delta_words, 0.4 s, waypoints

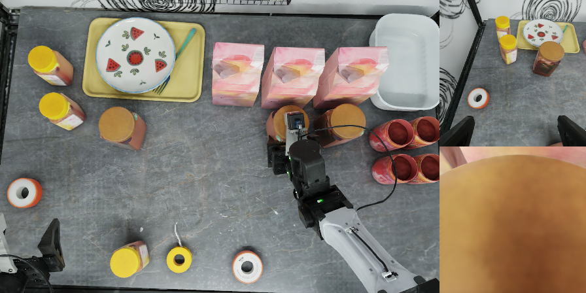R 171 820 149, -12 70 71, 99 0 16, 72. L -324 615 -48, -6 62 78, 100 0 7, 90. Camera 865, 1 99 15, 100 -1 0

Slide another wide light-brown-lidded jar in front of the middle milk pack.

R left 1 up 2 away 1 tipaway 1 tipleft 1 close 1 L right 0
